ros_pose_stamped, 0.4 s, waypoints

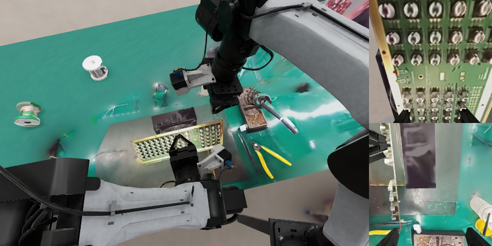R 315 -27 157, -10 19 -98, 95 30 -4, 77. L 205 47 80, 86 29 -42, -40 -13 -91, 55. Camera 60 1 563, 40 8 -91, 10 -99 -4
right_pose: {position: {x: 0.3146, y: -0.0268, z: 0.1573}, orientation: {x: -0.591, y: -0.799, z: -0.048, w: 0.097}}
right_gripper: {position: 0.0775}
left_pose: {position: {x: 0.2046, y: 0.0465, z: 0.0797}, orientation: {x: -0.684, y: 0.492, z: -0.314, w: 0.438}}
left_gripper: {position: 0.0555}

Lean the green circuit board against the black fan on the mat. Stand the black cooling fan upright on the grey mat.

right_pose: {position: {x: 0.3092, y: -0.0202, z: 0.1729}, orientation: {x: -0.578, y: -0.806, z: -0.071, w: 0.105}}
right_gripper: {position: 0.0784}
left_pose: {position: {x: 0.2056, y: 0.0477, z: 0.0547}, orientation: {x: -0.682, y: 0.500, z: -0.306, w: 0.437}}
left_gripper: {position: 0.0902}
